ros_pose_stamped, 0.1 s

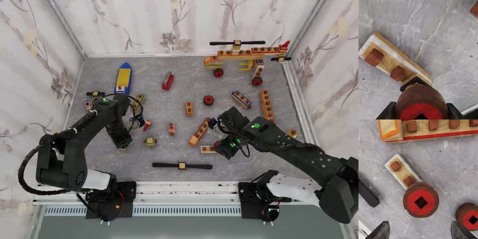R 168 -154 92, 16 20 -97, 77 -63 0, 69. L 195 278 63, -10 9 -99, -81 -59 3, 51. Camera -127 9 879, 47 2 -88, 1 -100 -2
right_pose: {position: {x: 0.1678, y: -0.1539, z: 0.0917}, orientation: {x: -0.896, y: -0.423, z: -0.117, w: 0.057}}
right_gripper: {position: 0.0693}
left_pose: {position: {x: 0.1947, y: 0.2779, z: 0.0631}, orientation: {x: -0.888, y: 0.454, z: 0.067, w: 0.019}}
left_gripper: {position: 0.0512}

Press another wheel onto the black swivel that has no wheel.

right_pose: {position: {x: 0.1676, y: -0.1541, z: 0.0917}, orientation: {x: -0.896, y: -0.424, z: -0.117, w: 0.056}}
right_gripper: {position: 0.0701}
left_pose: {position: {x: 0.2000, y: 0.2780, z: 0.0591}, orientation: {x: -0.887, y: 0.458, z: 0.055, w: 0.025}}
left_gripper: {position: 0.0104}
